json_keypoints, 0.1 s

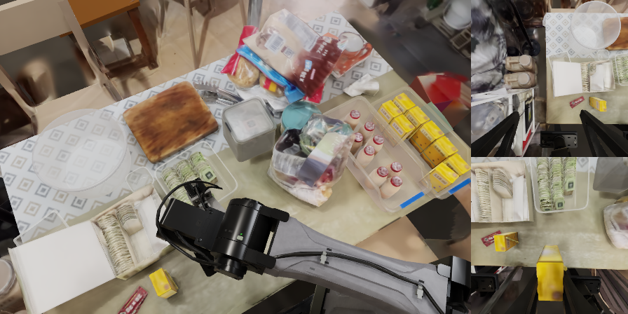R 206 -98 196, 26 -1 -96, 4 -100 2, 30. L 280 291 306, 47 1 -88, 1 -100 -1, 92. Camera 76 -56 828, 38 -21 -90, -48 -88 0
{"right": {"points": [174.2, -97.0, 311.4, 204.9, -73.0, 195.2, 207.0, -122.9, 196.2]}, "left": {"points": [223.6, 290.3, 412.4, 280.0, 235.3, 305.9, 279.2, 347.3, 306.6]}}

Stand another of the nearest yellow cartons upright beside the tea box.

{"right": {"points": [178.9, -59.3, 316.3, 222.8, -32.6, 206.1, 223.1, -71.7, 203.6]}}
